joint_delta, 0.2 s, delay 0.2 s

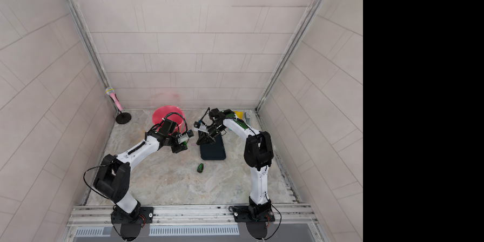R joints 20 122 105 -75 -51 -63, 337 -44 143, -29 72 -63, -92 -2 39, 5. L joints -29 92 67 -29 24 39, 325 41 148, 27 -62 -74, 96 26 12, 51. Camera -127 66 892, 65 -1 -76, -1 -100 0

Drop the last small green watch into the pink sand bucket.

R504509512498473488495 L500500500500500500489
